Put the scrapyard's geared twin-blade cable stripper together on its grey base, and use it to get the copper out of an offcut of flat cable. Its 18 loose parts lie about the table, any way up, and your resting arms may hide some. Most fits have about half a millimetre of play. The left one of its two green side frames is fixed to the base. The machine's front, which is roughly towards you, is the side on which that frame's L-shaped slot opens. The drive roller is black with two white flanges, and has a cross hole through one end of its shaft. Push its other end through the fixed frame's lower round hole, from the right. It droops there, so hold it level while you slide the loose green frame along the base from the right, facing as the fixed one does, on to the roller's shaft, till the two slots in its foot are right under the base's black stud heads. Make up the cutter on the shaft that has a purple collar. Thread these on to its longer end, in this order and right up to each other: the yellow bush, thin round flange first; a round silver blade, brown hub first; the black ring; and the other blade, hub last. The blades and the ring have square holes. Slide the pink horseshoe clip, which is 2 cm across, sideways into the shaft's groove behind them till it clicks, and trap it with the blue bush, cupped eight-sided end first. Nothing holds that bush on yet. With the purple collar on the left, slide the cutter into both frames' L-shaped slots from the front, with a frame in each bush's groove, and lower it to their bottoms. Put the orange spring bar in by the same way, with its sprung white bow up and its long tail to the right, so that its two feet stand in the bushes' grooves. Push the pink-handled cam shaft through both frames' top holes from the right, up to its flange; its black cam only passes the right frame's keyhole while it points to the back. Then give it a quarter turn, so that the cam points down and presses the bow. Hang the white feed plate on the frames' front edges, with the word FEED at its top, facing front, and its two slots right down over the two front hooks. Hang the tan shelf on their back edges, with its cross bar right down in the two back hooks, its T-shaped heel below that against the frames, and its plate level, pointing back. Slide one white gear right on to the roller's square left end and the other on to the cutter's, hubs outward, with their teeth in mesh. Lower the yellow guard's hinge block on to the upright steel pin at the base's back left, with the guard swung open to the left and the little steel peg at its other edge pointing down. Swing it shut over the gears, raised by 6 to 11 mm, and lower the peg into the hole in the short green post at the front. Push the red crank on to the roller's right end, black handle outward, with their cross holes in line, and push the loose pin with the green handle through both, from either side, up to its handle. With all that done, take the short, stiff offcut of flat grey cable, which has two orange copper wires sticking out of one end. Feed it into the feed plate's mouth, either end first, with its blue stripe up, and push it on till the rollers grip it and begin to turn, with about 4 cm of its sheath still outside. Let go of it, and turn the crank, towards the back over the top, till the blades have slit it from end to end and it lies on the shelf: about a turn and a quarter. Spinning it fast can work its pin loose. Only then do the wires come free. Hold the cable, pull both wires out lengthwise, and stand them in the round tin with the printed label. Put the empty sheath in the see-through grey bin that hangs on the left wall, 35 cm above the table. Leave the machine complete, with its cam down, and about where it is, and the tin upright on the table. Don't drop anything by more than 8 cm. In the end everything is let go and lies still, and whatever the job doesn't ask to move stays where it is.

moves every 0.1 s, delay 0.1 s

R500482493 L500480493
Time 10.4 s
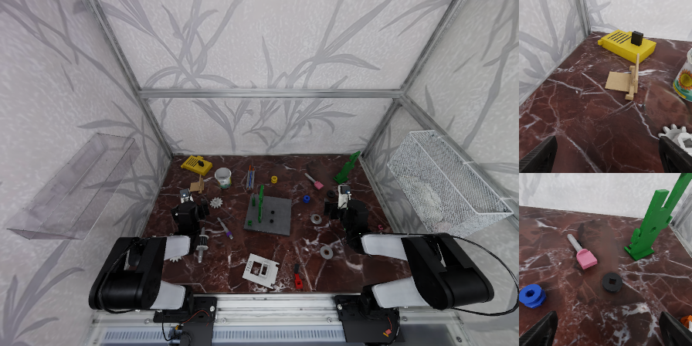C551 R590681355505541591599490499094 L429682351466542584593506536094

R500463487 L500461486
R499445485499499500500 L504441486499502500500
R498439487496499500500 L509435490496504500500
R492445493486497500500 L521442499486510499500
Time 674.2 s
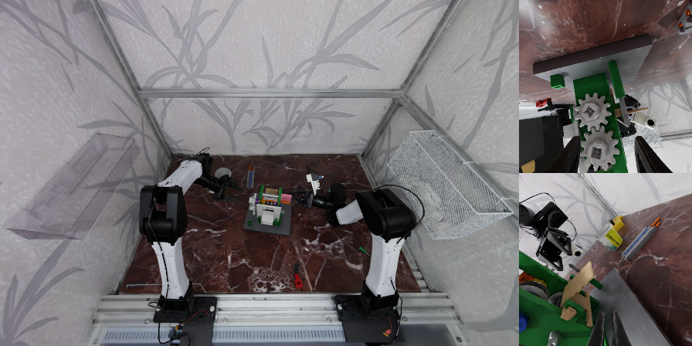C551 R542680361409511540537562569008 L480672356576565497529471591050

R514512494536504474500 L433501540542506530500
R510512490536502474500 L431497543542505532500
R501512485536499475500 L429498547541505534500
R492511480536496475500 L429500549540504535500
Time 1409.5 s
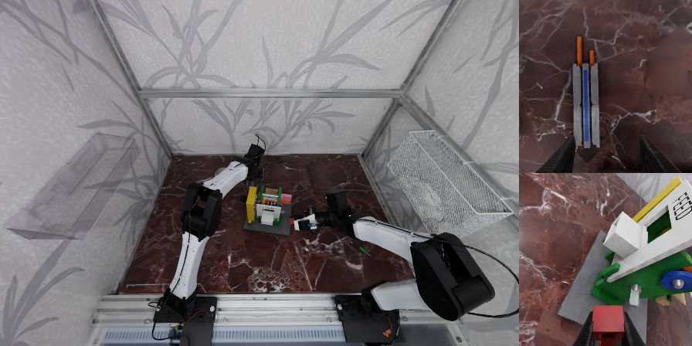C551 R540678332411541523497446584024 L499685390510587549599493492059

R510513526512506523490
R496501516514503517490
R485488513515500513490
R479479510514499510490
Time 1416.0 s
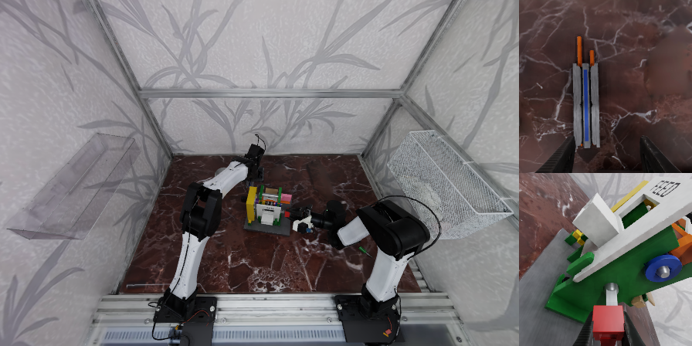C551 R533680338407516533509423563024 L499685390510587549599493492059

R500499504
R500499504
R500499503
R501499503
R501499504
R501499504
R501499503
R501499504
R501499504
R501499503
R501499503
R501499504
R501499504
R501499503
R501499503
R501499504
R501499504
R501499503
R501499503
R501499504
R501499504
R501499503
R501499503
R501499503
R501499503
R501499504
R501499503
R501499503
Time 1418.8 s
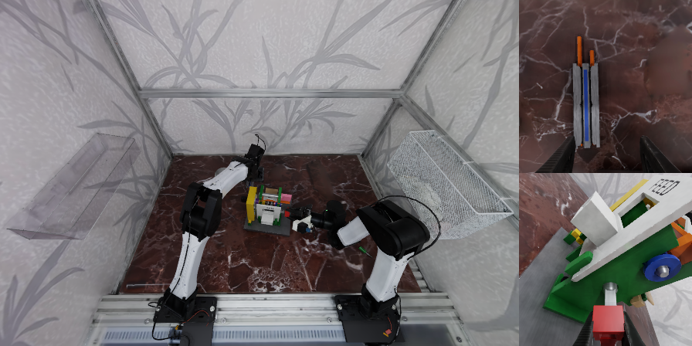C551 R533680338407516534509422562024 L499685390510587549599493492059

R500499502
R500499502
R500499502
R500499502
R500499502
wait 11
R499501500
R497501501
R496501501499500500490
R495500501
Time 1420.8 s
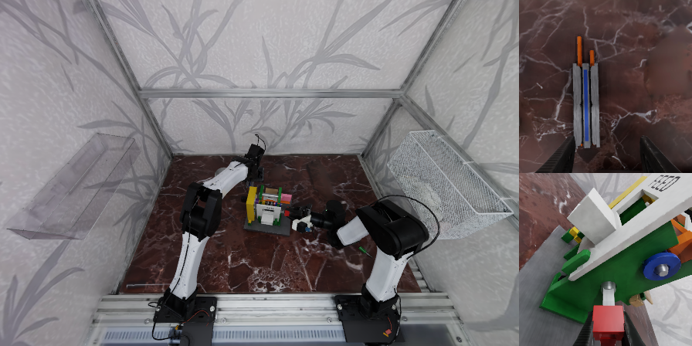C551 R533680339407516534510422562024 L499685390510587549599493492059

R495500500498500500490
R496501500
R497501500
R498501500
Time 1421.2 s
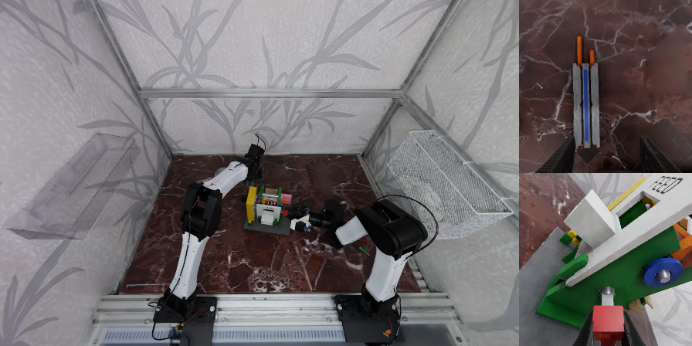C551 R531680339407516534510422562024 L499685390510587549599493492059

hold
hold
hold
R497501500497500501490
R496501500497500502490
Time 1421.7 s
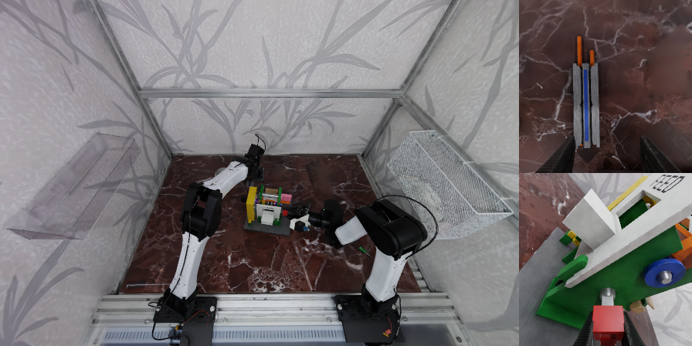C551 R531680339407516534510423563024 L499685390510587549599493492059

R495500500497501501490
R495500500
R495500500500501498490
R495500500503499498490
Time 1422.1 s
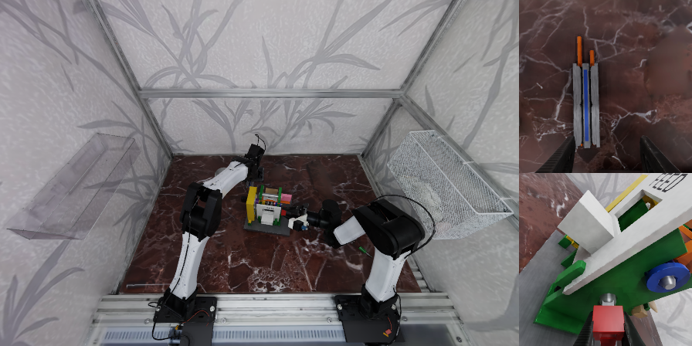C551 R529680340408516535511424564024 L499685390510587549599493492059

R495500500502499498490
R495500500501499500490
R497500500
R498500500
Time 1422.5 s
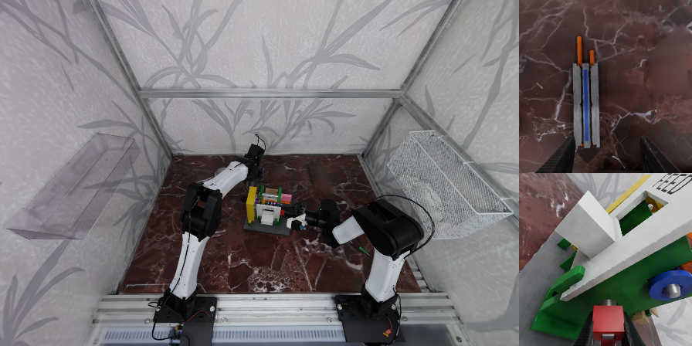C551 R528680340407516534510424564024 L499685390510587549599493492060

R498500500
R498500500
R498500500
R498500500
R498500500
R498500500
R498500500
R498500500
R498500500
R498500500
R498500500
R500500500500500500523
R502501500499500500523
R502501500498500500516
R503502499
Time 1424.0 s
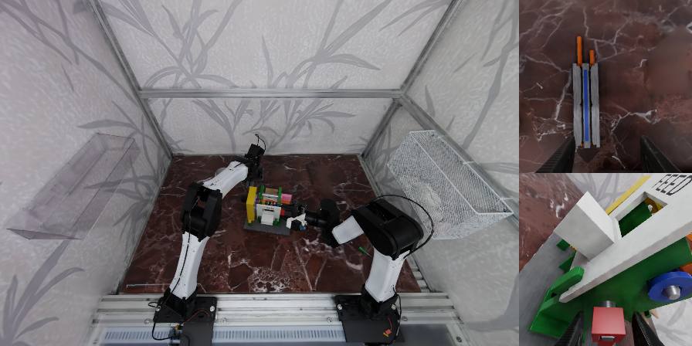C551 R528680340407516534510424564045 L499685390510587549599493492060

R503502499
R503502499
R503502499
R503502499
R502502499
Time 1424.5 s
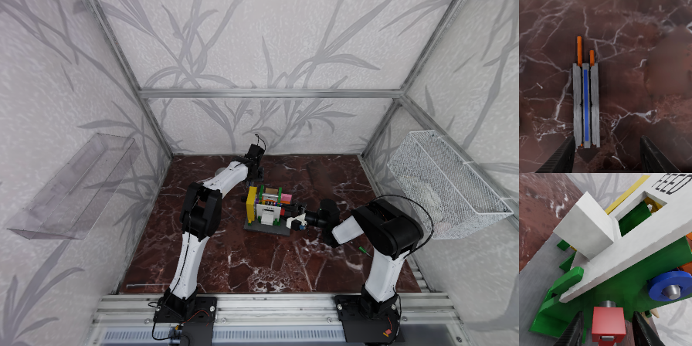C551 R528680340407516534510424564045 L499685390510587549599493492060

R501501498
R501501498
hold
hold
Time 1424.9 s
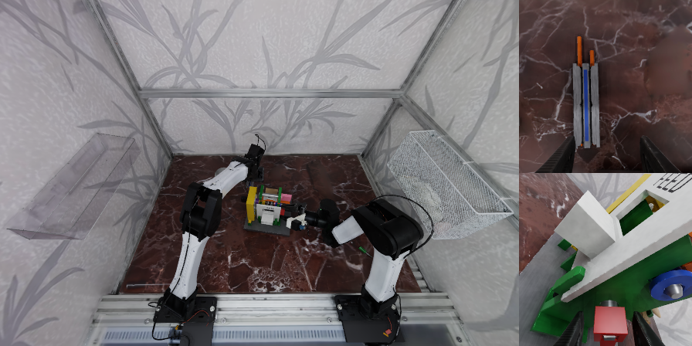C551 R528680340407517534510425565045 L499685390510587549599493492060

hold
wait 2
R515498495
R528496491498501499500
R537496498489506497490
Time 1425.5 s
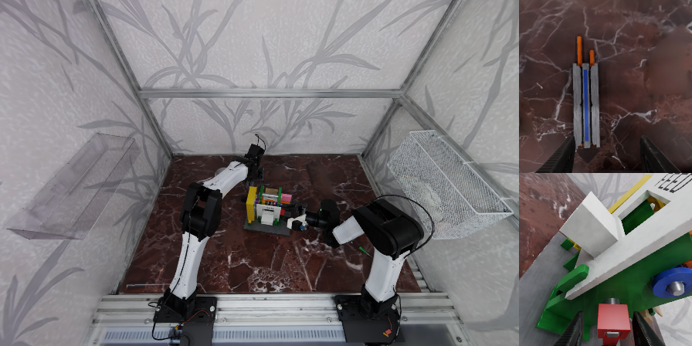C551 R532682338408518534510427567045 L499685390510587549599493492060

R535493505483509496490
R533496507475512495494
R533504504467514494500
R535507496462517493500
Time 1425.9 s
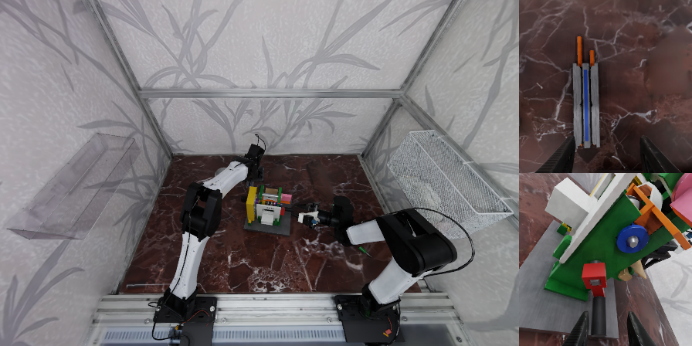C551 R543677341413527540516439577036 L499685390510587549599493492060

R537508490459518493500
R539509478457519493500
R540509470456520493500
R540509458456520492500
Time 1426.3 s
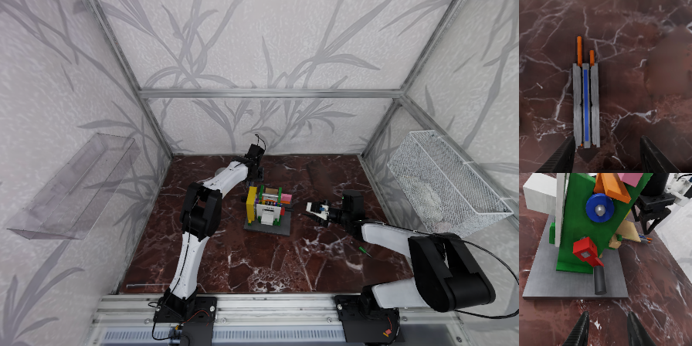C551 R554676338422546542530468590036 L499685390510587549599493492060

R539507450457520491500
R541511451458520488500
R543516455460520485500
R548527465462520479500
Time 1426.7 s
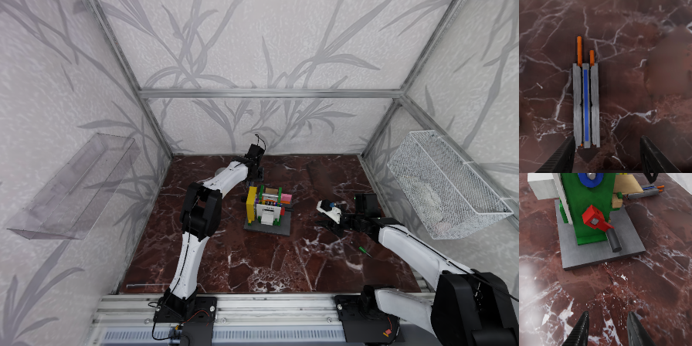C551 R566676327435567536547498588036 L499685390510587549599493492060

R551533473465518475500
R555534477468515471500
R559532479470513469500
R562525476471510467500
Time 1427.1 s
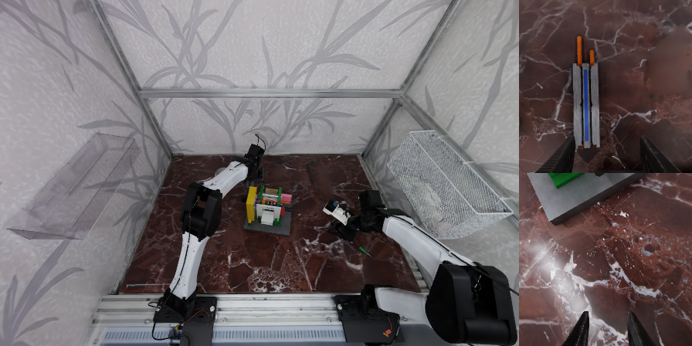C551 R581686321459589519563512577036 L499685390510587549599493492060

R564519474471508466500
R564512470471504467500
R563507467470502467500
R555501467473500472500
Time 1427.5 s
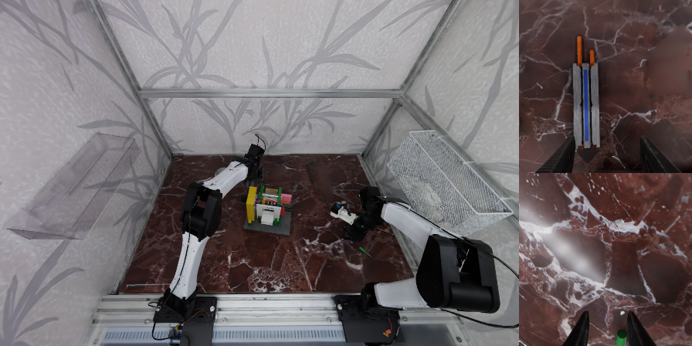C551 R600692316492599494574510567036 L499685390510587549599493492060

R547497469476498475500
R532494476483498483500
R520494482488497489500
R511494487492498494500
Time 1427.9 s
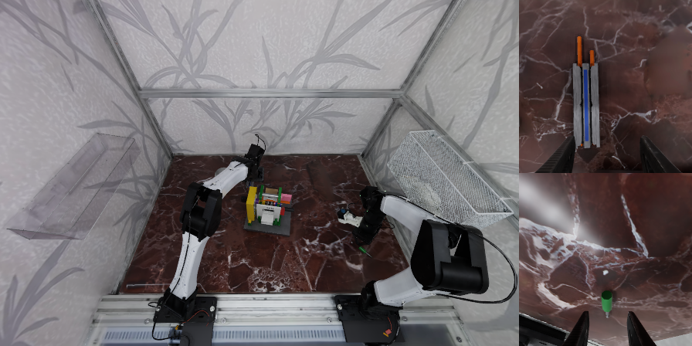C551 R608692312507598481575507566036 L499685390510587549599493492060

R507495490494498497500
R505495492495498498500
R505495493495498498500
R504495493495498499500
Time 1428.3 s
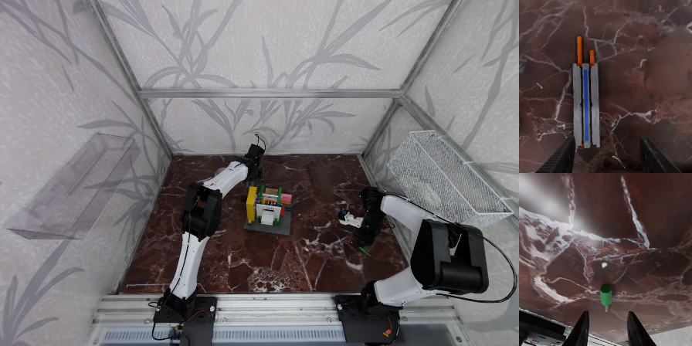C551 R609691311508598480575507566036 L499685390510587549599493492060

R504496493495498499500
R504496492495498499500
R503497492495498499500
R503496492495498499500
R503496493495498499500
R503496493495498499500
R503496493496498499500
R503496493496498499500
R503496493496498499500
R503496492496498499500
R503496492496498499500
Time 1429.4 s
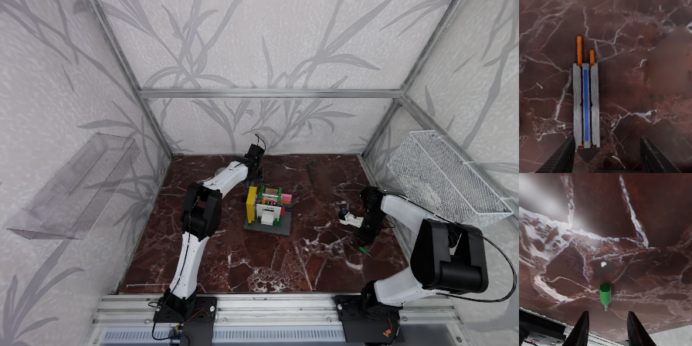C551 R609691311509597479575508566036 L499685390510587549599493492060

R503497494496498499500
R503497494496498499500
R503497495497498499500
R503497495497498499500
R502497495497498499500
R502497495497498499500
R502497495497498499500
R502497495497498499500
R502497495497498500500
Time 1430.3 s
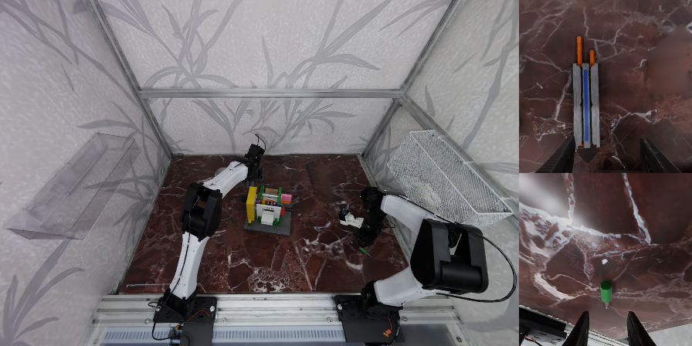C551 R609691310509597478575508566036 L499685390510587549599493492060

R501497496497498500500
R501498498
R501499499
hold
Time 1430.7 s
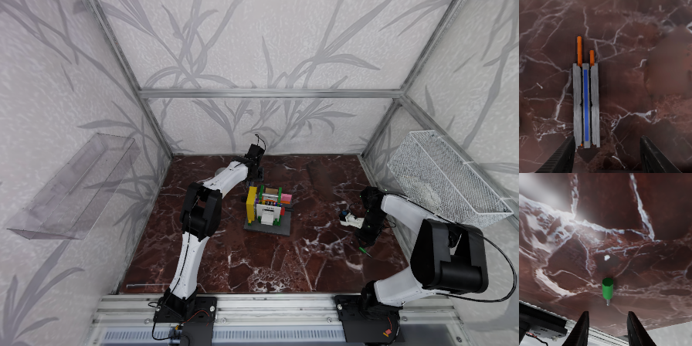C551 R609690310510597477574509566036 L499685390510587549599493492060

hold
hold
hold
hold
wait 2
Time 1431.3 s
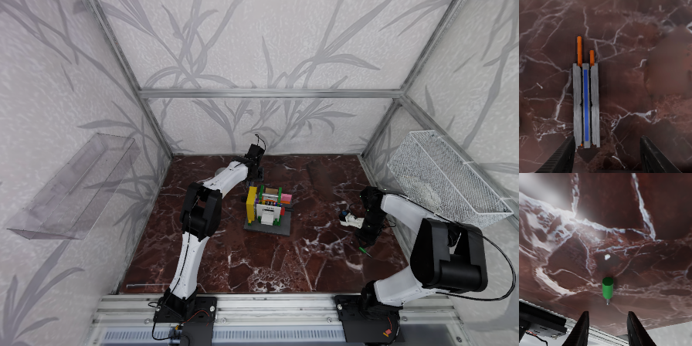C551 R610690310510596476574509567036 L499685390510587549599493492060

hold
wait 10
R501508498502500497491
R502515497503500495491
R502519495504500494495
